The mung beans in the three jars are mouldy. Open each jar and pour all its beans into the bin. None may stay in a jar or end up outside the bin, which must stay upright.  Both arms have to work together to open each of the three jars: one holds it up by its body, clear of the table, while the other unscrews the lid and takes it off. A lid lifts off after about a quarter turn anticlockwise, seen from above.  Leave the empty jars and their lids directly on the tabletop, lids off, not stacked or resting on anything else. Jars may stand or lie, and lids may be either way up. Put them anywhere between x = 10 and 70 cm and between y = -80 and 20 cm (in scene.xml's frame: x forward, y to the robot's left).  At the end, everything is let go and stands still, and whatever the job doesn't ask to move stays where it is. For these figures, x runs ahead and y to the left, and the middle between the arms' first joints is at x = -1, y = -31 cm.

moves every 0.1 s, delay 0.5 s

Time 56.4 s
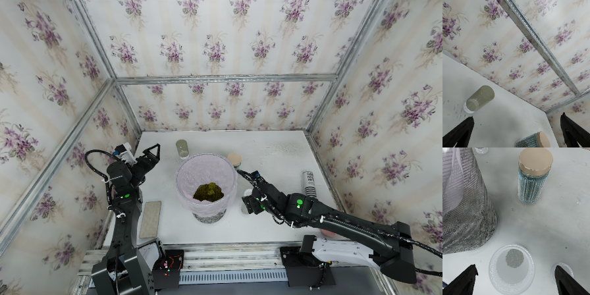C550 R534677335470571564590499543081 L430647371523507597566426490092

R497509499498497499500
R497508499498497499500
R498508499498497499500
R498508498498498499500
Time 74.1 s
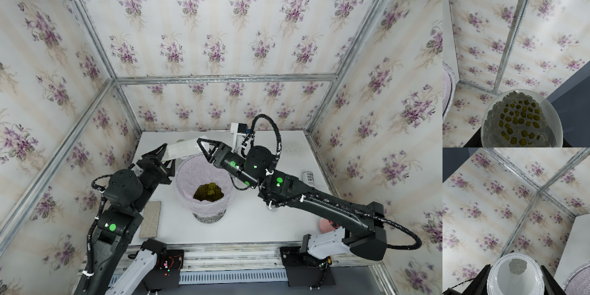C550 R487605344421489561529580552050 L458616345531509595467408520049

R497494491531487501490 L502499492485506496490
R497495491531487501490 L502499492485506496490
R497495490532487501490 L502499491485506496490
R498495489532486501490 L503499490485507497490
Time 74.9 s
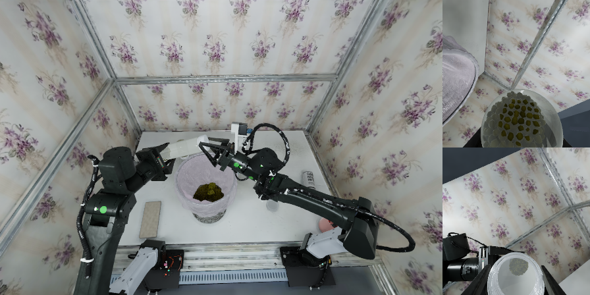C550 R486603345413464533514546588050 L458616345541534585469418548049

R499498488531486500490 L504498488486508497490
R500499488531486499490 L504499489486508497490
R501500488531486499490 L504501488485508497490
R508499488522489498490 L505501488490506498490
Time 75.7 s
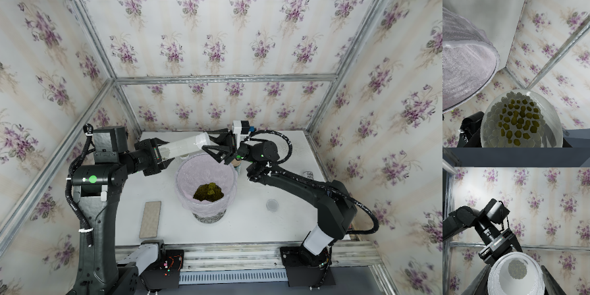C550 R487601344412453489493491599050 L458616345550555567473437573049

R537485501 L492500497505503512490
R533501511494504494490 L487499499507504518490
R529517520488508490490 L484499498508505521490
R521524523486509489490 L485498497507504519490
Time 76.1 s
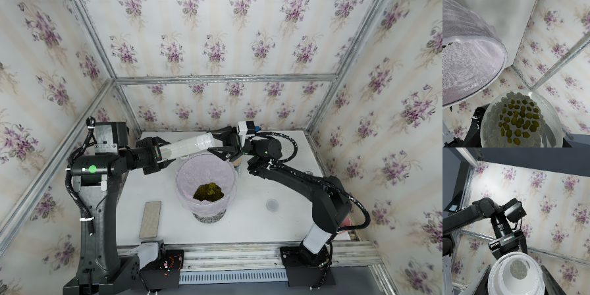C550 R493599341413455478487478597050 L459618345553559562474442577049

R515529526485510489490 L484499495507504519490
R511535529485512488490 L484498494507504520490
R508537530485513488490 L485497494507504518490
R508539531486514488490 L485496494507505519490
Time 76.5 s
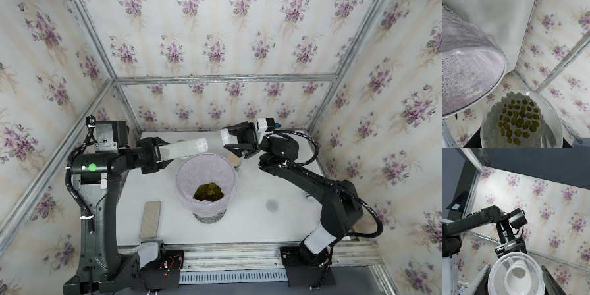C550 R505596342412456481492475596050 L457618346547562563484435575049

R509541531486516488490 L485496493507505520490
R510539530487516490490 L487496493507504518490
R511542531486517489490 L489495493507504519490
R512545531486518489490 L490494493508505520490
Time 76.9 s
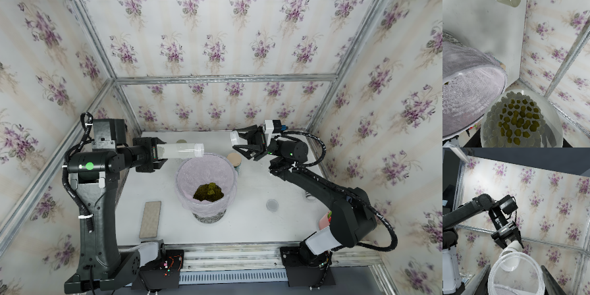C550 R511605348407463495500486599050 L453617347538564566499429570049

R511543529487517489490 L491492492508504519490
R512545528487517488490 L495489492509505520490
R514547528487518488490 L498487492510505521490
R514544525488517488490 L499486493510504519490
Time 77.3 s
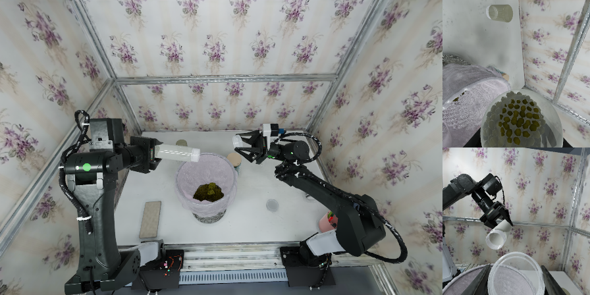C550 R514615353405471509511494599050 L449617347530566569513426566049

R515547523488517487490 L499485495511503519490
R515549521488517486490 L500484496512502520490
R515547518489515487490 L500484497512502519490
R514550515489515486490 L500484498512501520490
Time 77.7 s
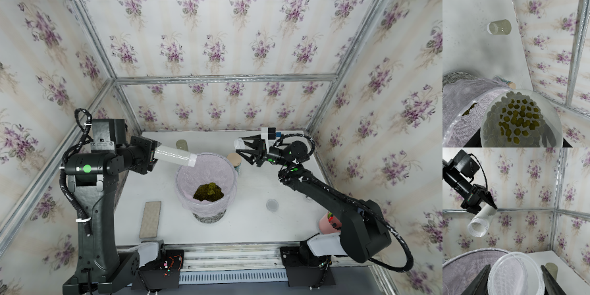C550 R517626360405482525525502597050 L449617346522567571530427561049

R514552513489515485490 L499485498512500522490
R512545510491512487490 L499488498510500518490
R510546505491511486490 L498487498511499520490
R508547501491510485490 L499488497511498521490
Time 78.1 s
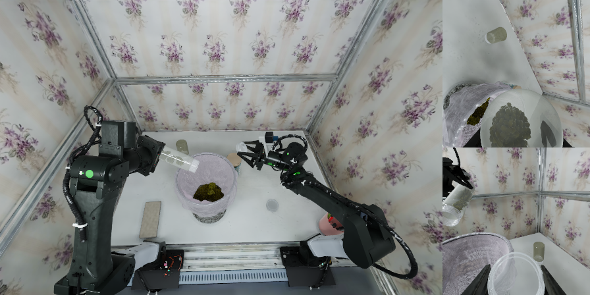C550 R520638365408494539539508592050 L452615345516565575547429552049

R506540498492508487490 L499490497509499518490
R506538496492507488490 L498491497509497519490
R507534497493506489490 L496492498509496520490
R507532496494505490490 L500493497508498519490
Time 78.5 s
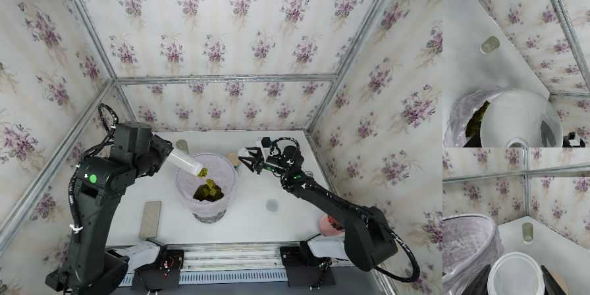C550 R524650368414507550550510586050 L456612345508559580561434543049

R506529496494504491490 L499494499508498519490
R505526495495503492490 L498494499507497519490
R504522495496502493490 L500493498507498518490
R504519495496502494490 L498494498506497516490
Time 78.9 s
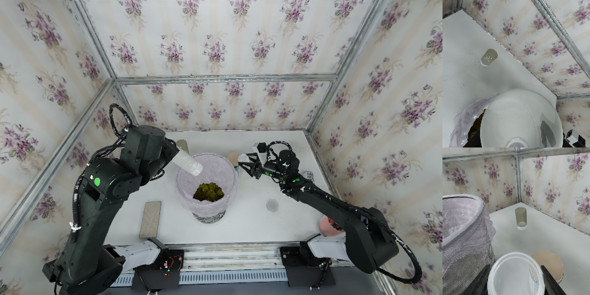C550 R525660367418519555557510582050 L461609343503552585573441534049

R504516496497501494490 L495494498505497514490
R504514496497501495490 L494494496505497513490
R503514495497501495490 L495494496504498513490
R503514495496501495490 L497495496504498514490
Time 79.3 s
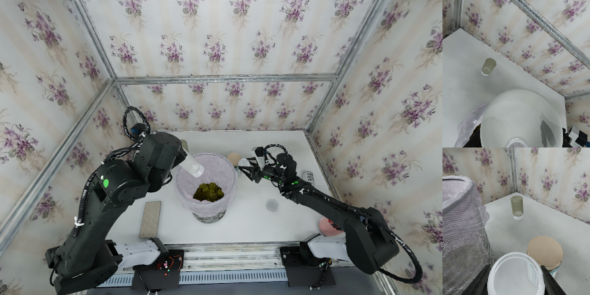C550 R526667366421526556560510579050 L465608343498546589582451528049

R502512495497500496490 L493497497503498511490
R503510496497500496490 L490497497502498509490
R503508496498500497490 L488497497501497506490
R503508496498500497490 L489498497501498505490
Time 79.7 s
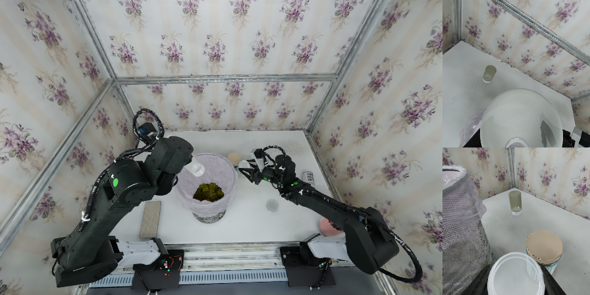C550 R526669366423528557562509578050 L468606342494541591587457525049

R502507496498500497490 L489498497500498505490
R502507497498500497490 L490498497500498505490
R502506497498499497490 L490498497500498505490
R502506497498499497490 L490498497500498504490
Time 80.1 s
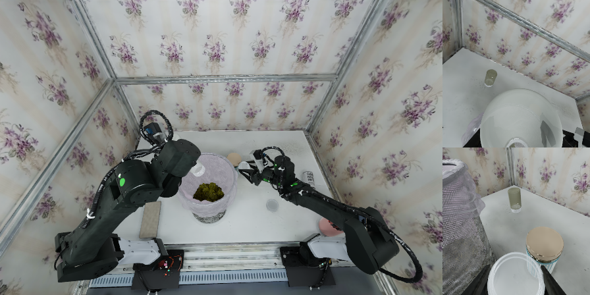C550 R526671366424530557562509578050 L469606342492539592589461524049

R502506497498499497490 L490498497500498504490
R502506497498500497490 L490498497500498504490
R502505498 L490498497500498504490
R502505498 L490498497500498504490
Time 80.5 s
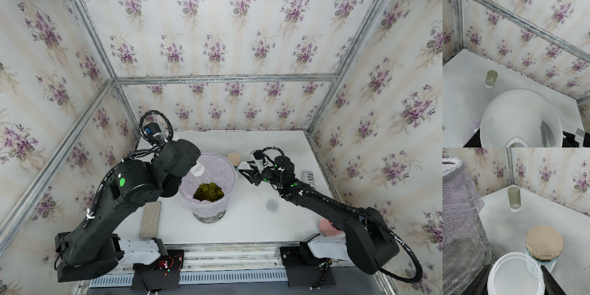C550 R526671366424530557562509578050 L469606342492539592589462524049

R502505497 L490498497500498504490
R502504497 L492498497500499504490
R502504497 L494499498500499503490
R502505497 L496500499
R502504498 L498500499
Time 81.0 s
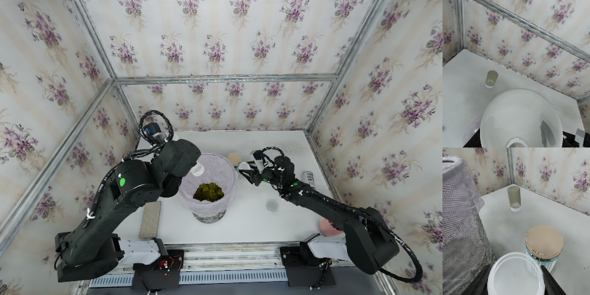C550 R526671366424531557562509578050 L468606342491539592589462524049

R502504497 L498500499
R502504498
R502504498
R502504498
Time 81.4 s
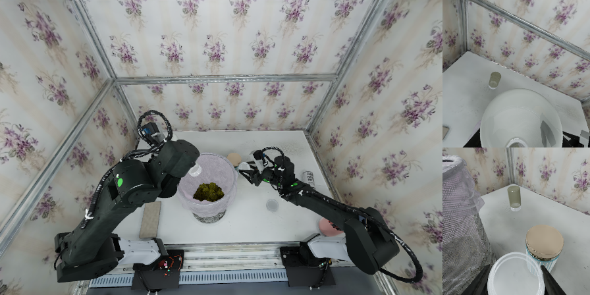C550 R526671366424531557562509578050 L467605342489538592590465525049

R503515493497501495490 L493495509501499501490
R504525489495502491490 L488491518501498502490
R505535485493503488490 L484490530502498503490
R507541484491504486490 L487490536502501502490
R510543484491505485490 L491492541502503503490
R509533488493504489490 L502496531501506502490
R510530489494503489490 L505502533500507503490
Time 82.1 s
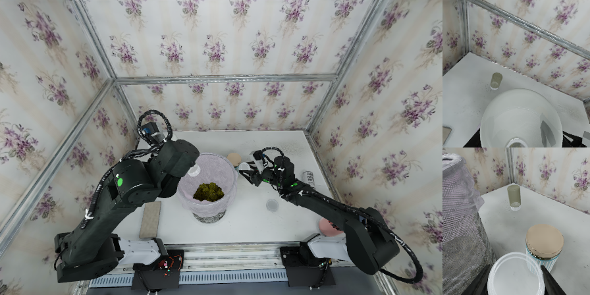C550 R527673365425533558563508577050 L464605344485538591590467528049

R510529489494503489490 L501506536500507503490
R510533486493503488490 L493508543501505503490
R509529487494503490490 L497506536501505502490
R509530488494503490490 L501508536502507502490
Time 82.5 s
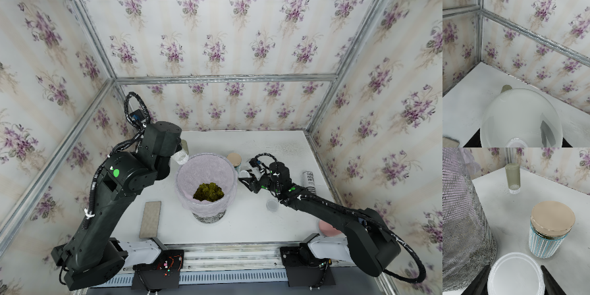C550 R527684360431546557566506575050 L454602354476535590589470535049

R509530489494503490490 L499512536502508502490
R508533488494503489490 L493517540502507502490
R508530490494502491490 L497511533502507501490
R507532492494502492490 L500511532503508501490
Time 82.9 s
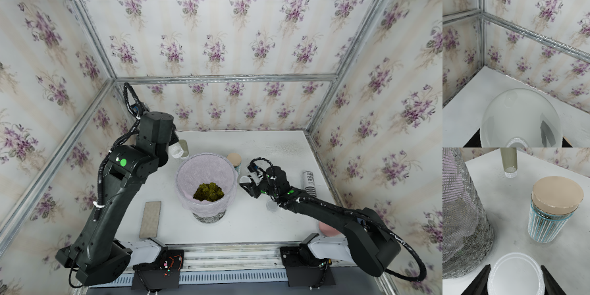C550 R529691357437554556568504573050 L450605363473536589590476537049

R506532494495502493490 L498515533503508501490
R504533493495501494490 L492523536503507502490
R502525495497501495490 L496517531503506501490
R501520498498501497490 L498515531504507501490
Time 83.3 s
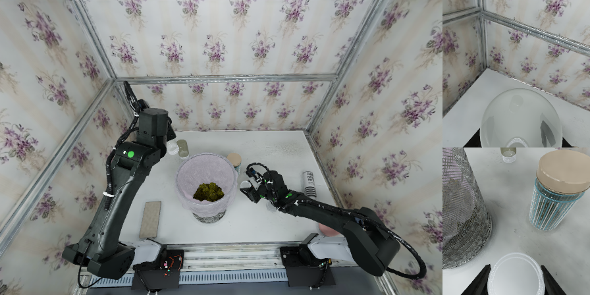C550 R530698354442560555570501572050 L445612373473538589591481536049

R500518500 L496515531505508501490
R501522499 L490522533504507502490
R501520498 L494518528503507501490
R500516499 L496518529504507501490
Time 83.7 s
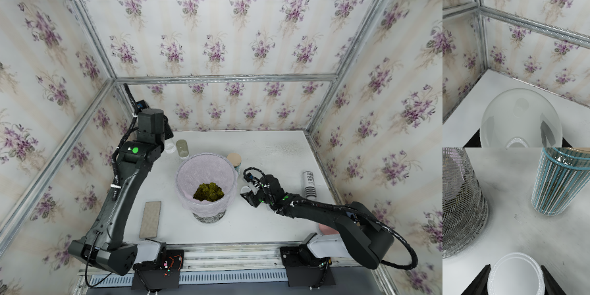C550 R532706352446566553570500571050 L441620380472539588592485536049

R499513501 L495518528505508501490
R500514500 L490523530505507502490
R501513499 L493519526504507502490
R501512499 L494519526505507502490
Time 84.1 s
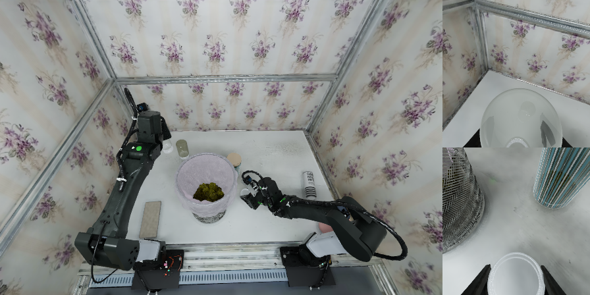C550 R532712351448567552570499571050 L436628387473540587593488534049

R501511499 L493518526506508502490
R501514498 L489524528505507502490
R502513498 L493518524505507501490
R502511498 L494519523505507502490
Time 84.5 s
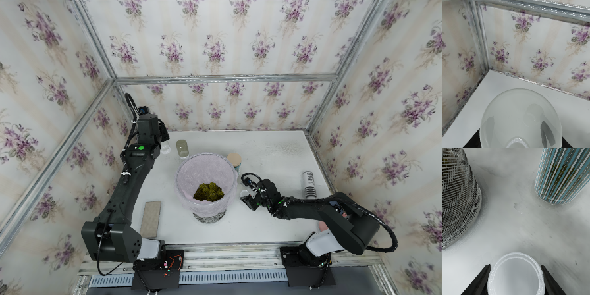C550 R531714352447567553570499571050 L431637393473541587594492533049

R501509498 L493519523506508502490
R502510498 L490522524506507502490
R502510497 L488529524505507503490
R503509497 L489530524505508503490
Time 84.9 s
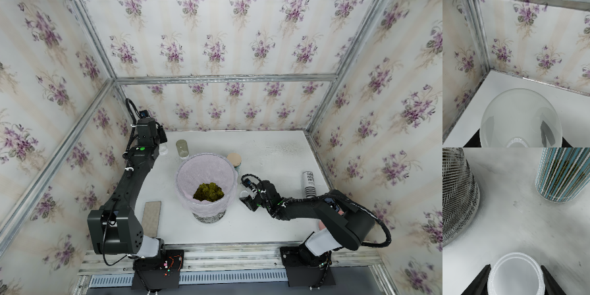C550 R531717352447566553570499571050 L426647400474541587595495531049

R502508497 L492522521506508502490
R502508497 L491521520507508502490
R503508497497501499490 L492523519507508503490
R503508496497501498490 L495516516507507502490
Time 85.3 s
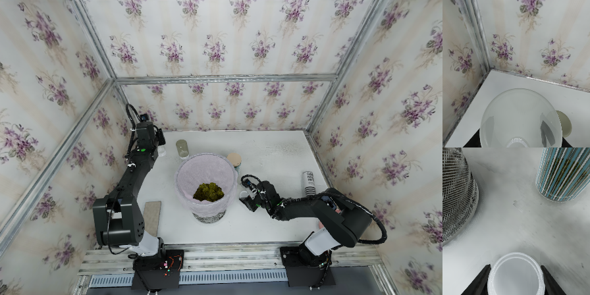C550 R531717352447565554570499571050 L421658405474541588596498529049

R503508496497501498490 L496520514506506502490
R503508496497501498490 L497520514507507502490
R503508496497501499490 L498513511507506501490
R503508496497500499490 L499517509506506500490
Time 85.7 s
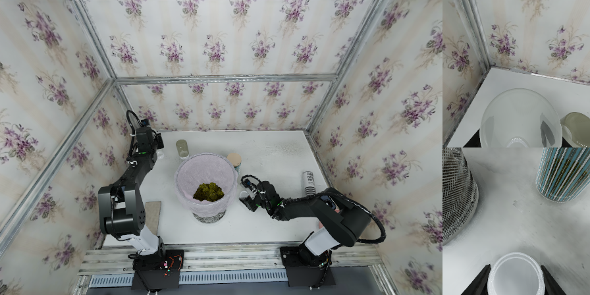C550 R531717352447565554570499571050 L416667409476540588596500527049

R503508497497500499490 L502515508506505500490
R502507497 L503510508506505500490
R503507497 L504513506505505500490
R503507498 L504511504505505499490
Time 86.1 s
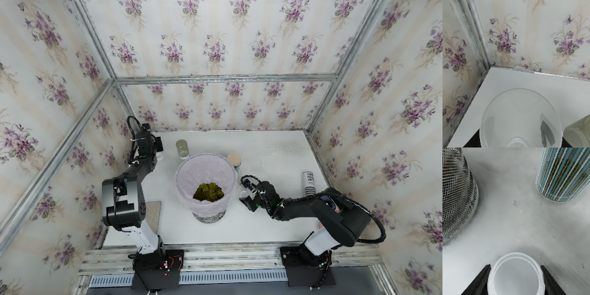C550 R531717352447565554570499571050 L414676411476540589597503525049

R503507498 L504511503505504499490
R503507498 L504507503505504499490
R502506498 L504506503505504499490
R502506498 L504505504505504499490
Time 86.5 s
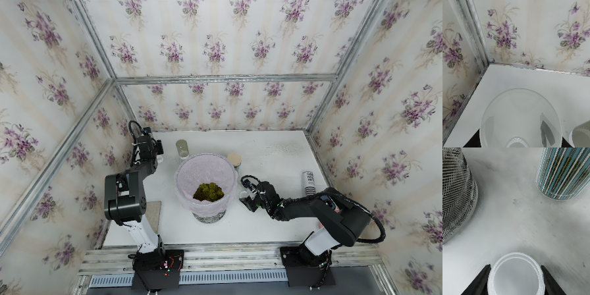C550 R531717352447565554571499571050 L413681412477539589597503524049

R502506498 L504507504504504499490
R503506498 L504507503503504499490
R503506498 L504508502503504499490
R502506498 L504507502503504499490
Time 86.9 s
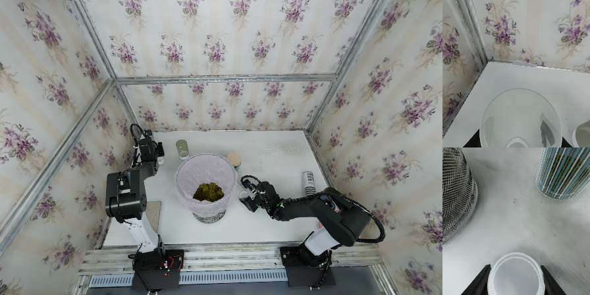C550 R531718352447566554571499571050 L413684412477537590597503524049

R502506498 L504507502503504499490
R502506498 L504507501502504499490
R503505498 L504507500502504499490
R503505498 L504507500502504498490
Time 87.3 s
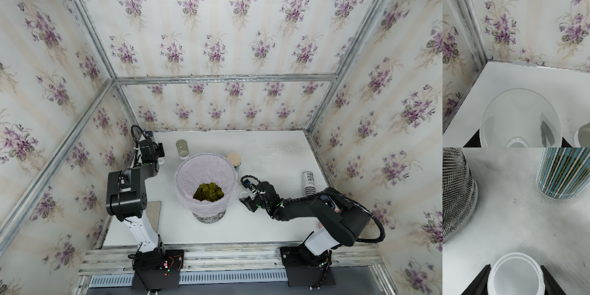C550 R531718352447566554571499571050 L413686413477537590597503524049

R502505498 L505507500501504498490
R502505498 L504507500501504498490
R502505498 L504507500501504498490
R502504498 L505507500501504498490
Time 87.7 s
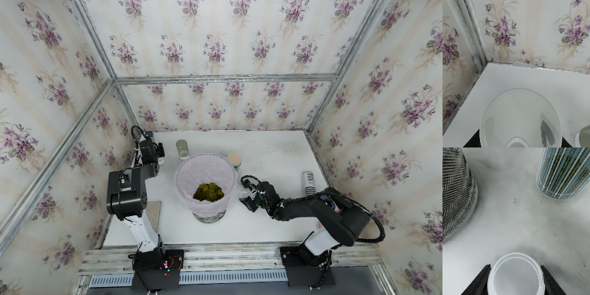C550 R531718352447566554571499571050 L413686413477535591597503524049

R502504498 L505507500501504498490
R502504498 L505507500501504498490
R502504498 L504507500501504498490
R502504498 L505507500501504498490
R502504499 L504507500500503498490
R501503499 L504507500500503499490
R501503499 L504507500500503499490
R500502499 L504507500500503499490
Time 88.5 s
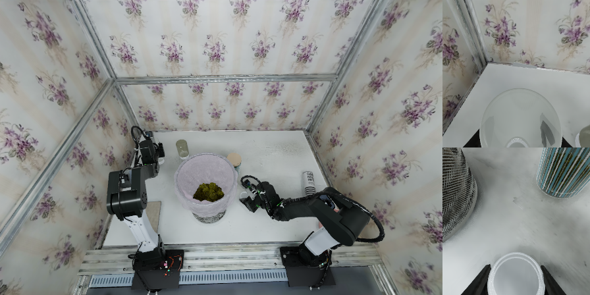C550 R531718352447566553571499571050 L413686413477535591597503523049

R500502499 L504507500500503499490
R500501499 L504507500500503499490
L503507500
L503507499
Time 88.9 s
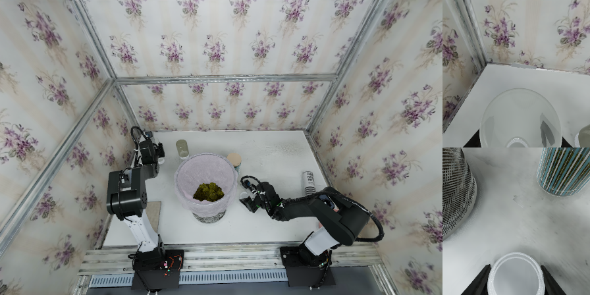C550 R531719352448567553571499571050 L413686413478534591597503523049

L503507499
L502507499
L502507499
L502507499
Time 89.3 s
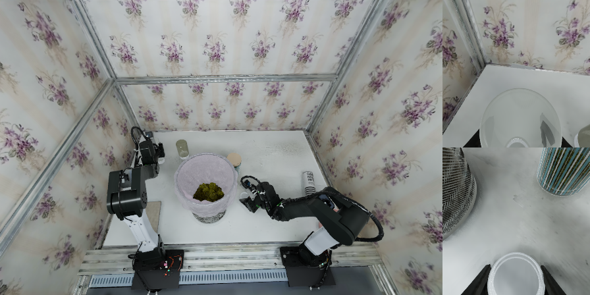C550 R531719351448567553571499571050 L413686413479533592598503522049

L503507499
R500501499499500500540 L503507499499502498540
R500501499499500500540 L502507499499501499540
R500501499500500500532 L502506499499501499533
R500501499500500499507 L501502499500501499507
hold
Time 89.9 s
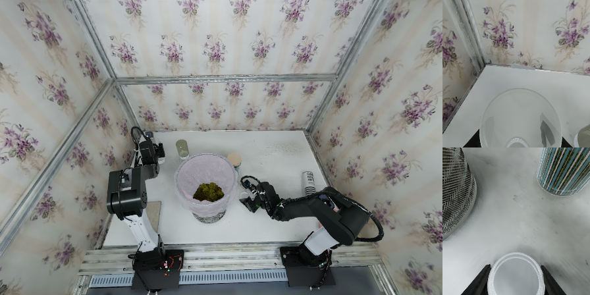C550 R531719351448567553571499571050 L413686413479533592598502522049

hold
hold
L500498500
R504490498 L501489491
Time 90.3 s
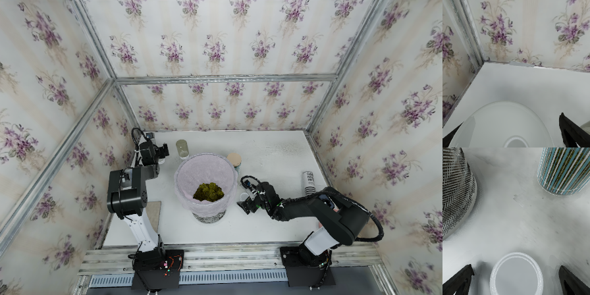C550 R531719351448567553571499571093 L414688413480535592598502521092

R508479496 L502480481
R510461496500500500500 L506468464
R511451498499500499500 L509452454
R508450512495500495500 L514444449505500496500
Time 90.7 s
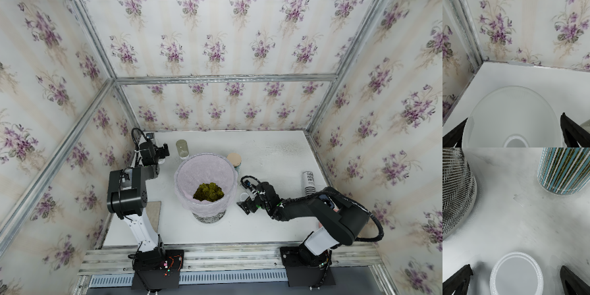C550 R532719351448567552571500571093 L414689413480535592598502520092

R505453523490498490500 L518446448505500491500
R503463531486497486500 L522454450506500483500
R503472532483496484500 L525461453505500478500
R501482528481495484500 L527468458505501474500
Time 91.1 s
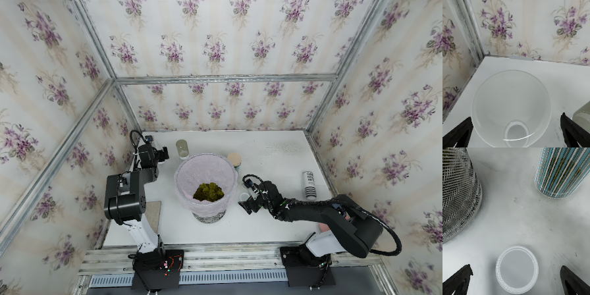C550 R534709350448566554571500570093 L415684403481536591598502520092

R500484525481495484500 L528470461505501472500
R496483520483495486500 L528473463506502471500
R493481518484495487500 L529474464506502470500
R492484513485495487500 L528476465506503471500
